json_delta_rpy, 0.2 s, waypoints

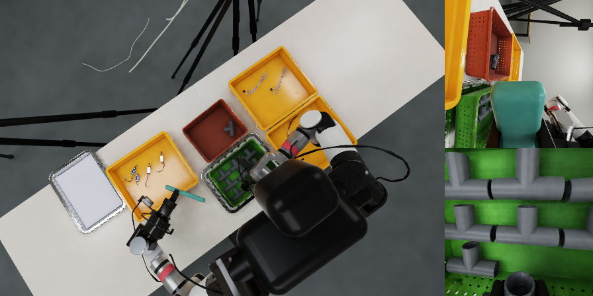R 157 -11 81, 4 13 -99, 6 -99 -13, 22. L 299 279 198, 56 -81 -17, 10 -15 98, 28. Camera 244 81 1271, 9 -6 -99, -58 -81 0

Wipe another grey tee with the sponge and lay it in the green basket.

{"right": {"position": {"x": -2.1, "y": -1.0, "z": -31.8}, "rotation": {"roll": 0.0, "pitch": 0.2, "yaw": -0.1}, "grip": 0.42}, "left": {"position": {"x": 0.0, "y": 0.1, "z": 0.0}, "grip": 0.00}}
